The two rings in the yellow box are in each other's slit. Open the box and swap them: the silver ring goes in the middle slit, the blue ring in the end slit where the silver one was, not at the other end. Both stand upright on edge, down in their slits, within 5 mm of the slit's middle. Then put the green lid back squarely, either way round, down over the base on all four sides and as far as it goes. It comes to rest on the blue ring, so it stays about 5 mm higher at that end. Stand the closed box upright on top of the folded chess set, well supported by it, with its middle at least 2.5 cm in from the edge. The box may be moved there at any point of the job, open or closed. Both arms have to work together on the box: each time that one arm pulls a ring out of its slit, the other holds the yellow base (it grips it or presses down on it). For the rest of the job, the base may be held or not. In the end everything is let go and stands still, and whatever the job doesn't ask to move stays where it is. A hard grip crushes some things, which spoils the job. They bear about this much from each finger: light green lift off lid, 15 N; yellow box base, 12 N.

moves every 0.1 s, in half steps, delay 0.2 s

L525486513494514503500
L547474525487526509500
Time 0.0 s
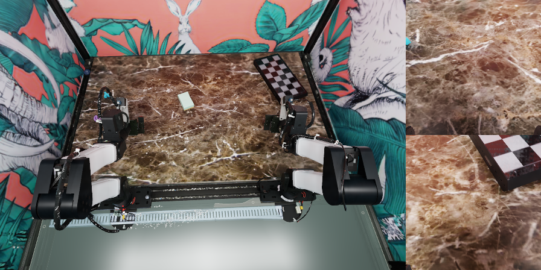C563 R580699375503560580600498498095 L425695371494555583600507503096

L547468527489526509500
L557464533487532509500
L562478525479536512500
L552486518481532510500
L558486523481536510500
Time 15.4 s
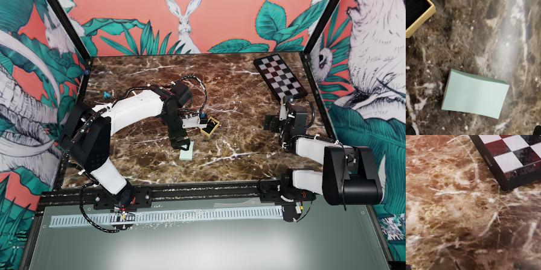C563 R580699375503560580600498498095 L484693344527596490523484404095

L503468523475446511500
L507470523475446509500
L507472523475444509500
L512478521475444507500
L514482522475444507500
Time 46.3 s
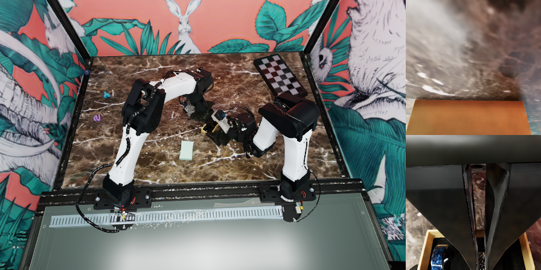C563 R510710367426544551557500582075 L510709369541587472556500583007

L496506498
L496506498
L498500500504502500509
L500496500506502501509
L500494502506502501507
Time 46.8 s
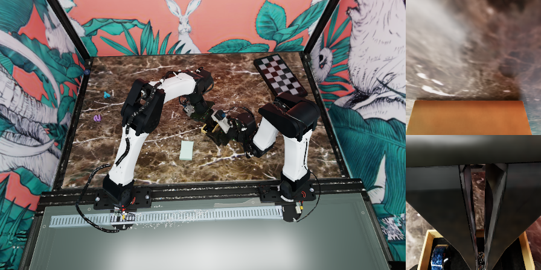C563 R510710367426544551557500582075 L510709368541587472556500583008

L503492506508502499500
L503484506508502499500
L502476504508502497500
L499466506510502497500
L495456508513502495500
L492446515513502493500
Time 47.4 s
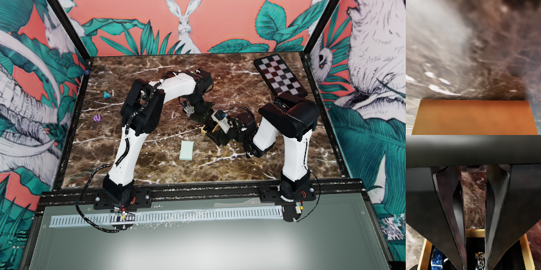C563 R510710367426544551557500582075 L510709368541587472556501583015

L488440519515502492500
L483436522515502492500
L481436524515502492500
L476440519513500491500
L474444513513498493500
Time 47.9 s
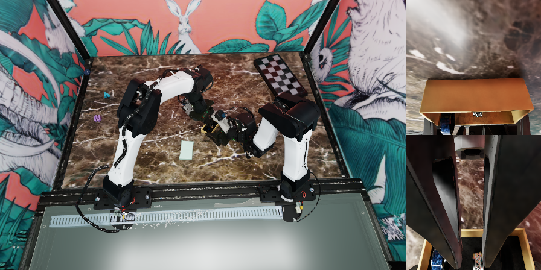C563 R510710367426544551557501582075 L509704367541587474557497582015

L474454501511498495500
L475462491508498497500
L481476492506498497500
L486484496504498498500
L500488502506498497500
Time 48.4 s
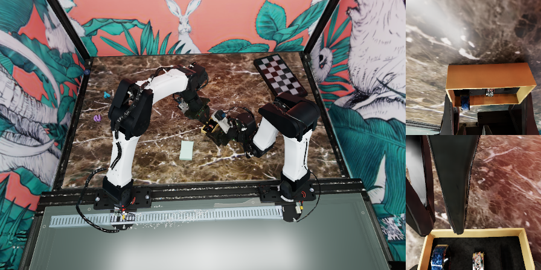C563 R510710367426544551557501582075 L504699364542587475557497582015

L511488505506498497500
L515488506506498497500
L519488508508498497500
L519490506508498497500
L515490510508498497500
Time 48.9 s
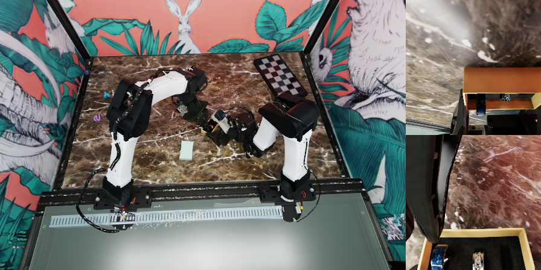C563 R510710367426544551557501582075 L504701362541587473556499583015

L509496511506498497500
L503502512504498498500
L503500512
L503500512
L503500512
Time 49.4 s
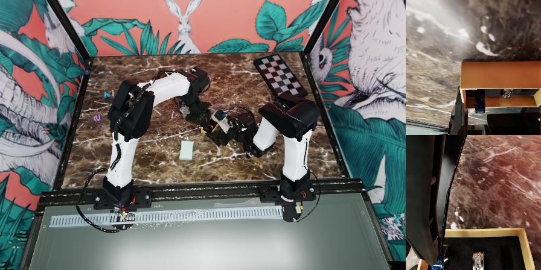C563 R510710367426544551557501582075 L506701362541587473557499582016

L503500512
L503500512
L503500512
L501500512
L501500510
L499500508
L499500506
L500500504
hold
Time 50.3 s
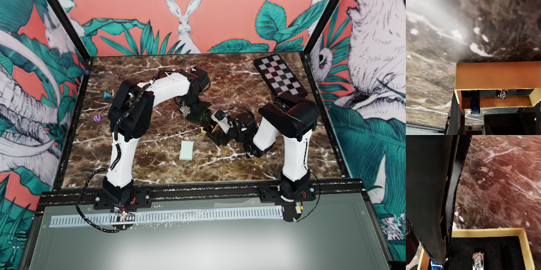C563 R510710367426544551557501582075 L506701362541588475556497582016

hold
L498506504
L497512506
L495516508498502500500
L493518505
L494518503498500502500
L498514504498500502500
L498512502
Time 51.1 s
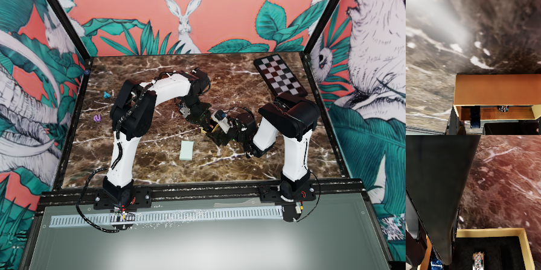C563 R510710367426544551557501582075 L506704363540588474556499583016

L498510502
L498504504
hold
hold
hold
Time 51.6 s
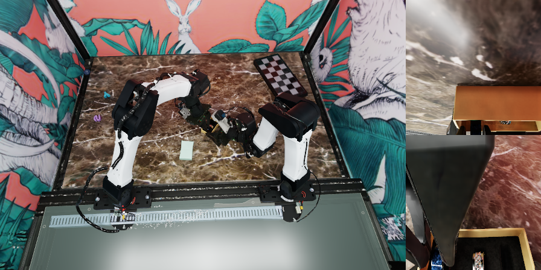C563 R510710367426544551557501582075 L506706363540588473556500583016

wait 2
L498498502500502500491
L498498502500502500490
L500498500500502500495
L498498498
L496486498500500500500
L492474499502500498500
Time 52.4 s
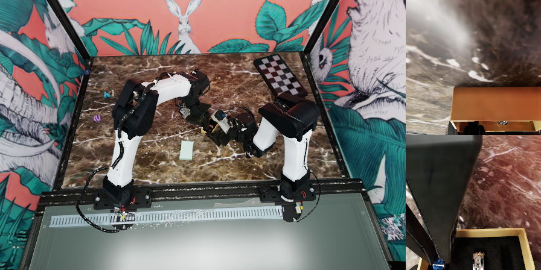C563 R510710367426544551557501582075 L506706363540588473557499582008

L489462505505500494500
L487448511509500493500
L492442519515500490500
L501438524520500486500
L516446534524500483500
